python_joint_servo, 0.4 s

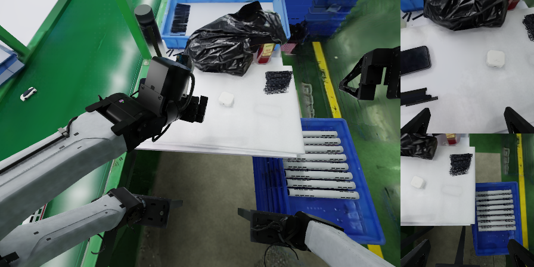R joints -12 76 97 -83 -7 -12, 275 -267 301, 48 2 -88, 4 -100 0, 95. L joints -29 71 49 -26 -10 -14, 317 90 145, 66 -15 -73, -20 -98 2, 89. Camera 58 2 549, 37 10 -93, 12 -99 -6
right.servo_j([-0.205, 1.323, 1.700, -1.455, -0.116, -0.217])
right.gripper.move(0.095)
left.servo_j([-0.499, 1.240, 0.847, -0.448, -0.180, -0.242])
left.gripper.move(0.089)

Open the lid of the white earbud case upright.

left.servo_j([-0.617, 1.446, 0.683, 0.154, -0.286, -0.240])
left.gripper.move(0.084)
